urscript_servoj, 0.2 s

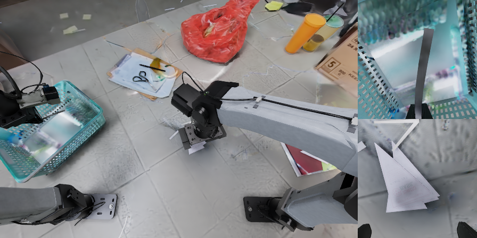R joints 49 105 75 -62 0 30, 215 -67 60, -2 -3 -100, 32 -95 2, 92. L joints 32 93 76 -71 0 86, 250 467 127, 4 2 -100, -81 -59 -4, 9. Camera 58 7 558, 43 0 -90, 2 -100 0
servoj([0.8473, 1.8322, 1.3112, -1.0774, 0.0059, 0.5221]) # right
rq_move(1) # right
servoj([0.5612, 1.6214, 1.3327, -1.2379, -0.0024, 1.5000]) # left
rq_move(231) # left

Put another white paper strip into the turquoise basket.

servoj([0.8532, 1.8424, 1.3126, -1.0638, -0.0068, 0.5474]) # right
rq_move(0) # right
servoj([0.5942, 1.6922, 1.1993, -1.0923, -0.0057, 1.5596]) # left
rq_move(241) # left
